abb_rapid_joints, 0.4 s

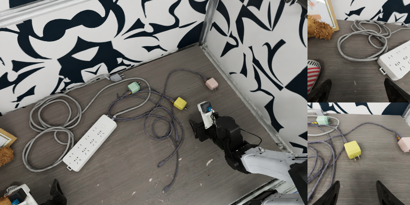R joints 1 88 22 35 1 1, 373 -302 49, 85 0 -53, 1 -100 1, 66. L joints 4 91 21 45 9 -3, 386 307 64, 90 -9 -42, -6 -99 10, 95. Camera 164 -9 776, 43 -20 -88, -45 -89 -1
T_ROB_R: MoveAbsJ [0.9,87.8,21.6,34.8,0.8,0.6], vmax, fine, tool0;
T_ROB_R: g_MoveTo 65.5;
T_ROB_L: MoveAbsJ [3.7,91.5,21.4,45.5,8.5,-2.7], vmax, fine, tool0;
T_ROB_L: g_MoveTo 95.2;

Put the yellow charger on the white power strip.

T_ROB_R: MoveAbsJ [-5.3,89.2,42.8,7.3,-16.3,-12.8], vmax, fine, tool0;
T_ROB_R: g_MoveTo 65.1;
